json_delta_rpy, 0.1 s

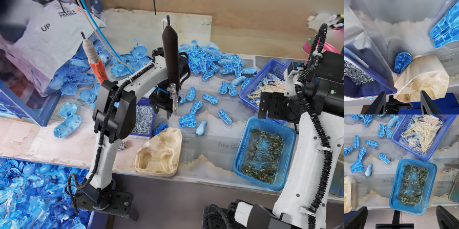R 275 -277 312, 44 0 -90, -1 -100 0, 94. L 332 69 101, -25 8 -97, -30 -95 0, 47. Camera -78 -44 851, 48 9 -87, 16 -99 -2

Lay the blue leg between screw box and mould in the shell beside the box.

{"left": {"position": {"x": 2.4, "y": -1.1, "z": -7.8}, "grip": 0.49}}
